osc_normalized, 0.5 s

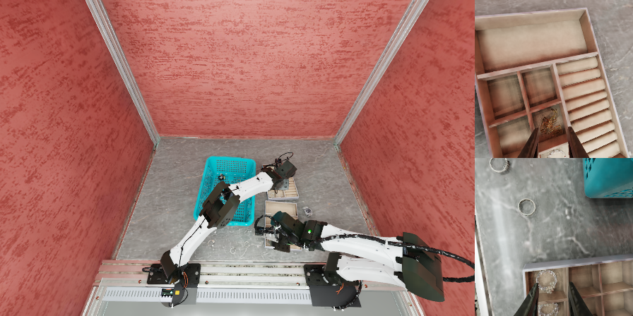R 125 -78 53, 21 41 -89, 98 -15 16, 32. L 395 -148 48, 47 -27 -84, -17 -96 21, 30. Camera -122 62 880, 63 0 -77, 1 -100 0

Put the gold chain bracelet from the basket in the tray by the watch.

[0.000, 0.108, 0.070, 0.051, 0.028, -0.012, 0.36, -0.056, 0.221, 0.364, 0.113, 0.059, -0.246, 0.37]
